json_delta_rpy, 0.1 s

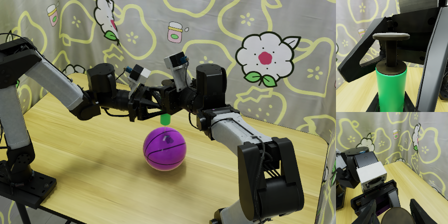R 242 -21 285, 38 91 -18, 92 -39 -6, 51. L 237 -38 228, 13 -99 3, -99 -13 0, 30. Camera -552 -379 907, 72 30 -63, 40 -92 1

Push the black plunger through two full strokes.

{"right": {"position": {"x": 0.5, "y": 0.0, "z": -0.2}, "grip": 0.52}, "left": {"position": {"x": 0.2, "y": -0.2, "z": -0.4}, "rotation": {"roll": 0.1, "pitch": 0.1, "yaw": 0.0}, "grip": 0.00}}
